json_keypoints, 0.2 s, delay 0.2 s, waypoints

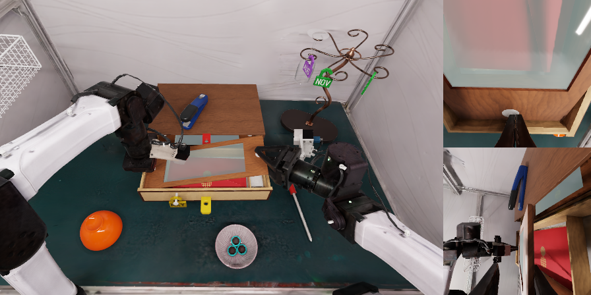R 316 -116 219, 60 78 -19, 2 -26 -97, 33. L 319 174 147, 2 -1 -100, -100 -2 -2, 0. Camera -20 -4 688, 61 -3 -79, 0 -100 3
{"right": {"points": [243.5, -209.3, 242.0, 315.1, -109.4, 244.6, 316.3, -123.1, 193.3]}, "left": {"points": [316.1, 175.1, 267.1, 308.6, 173.7, 147.0, 328.6, 174.2, 147.4]}}

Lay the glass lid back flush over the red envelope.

{"right": {"points": [187.9, -258.7, 265.7, 260.5, -158.9, 257.5, 256.5, -178.5, 201.1]}, "left": {"points": [320.5, 173.5, 260.1, 309.5, 173.5, 140.2, 329.9, 174.1, 140.1]}}
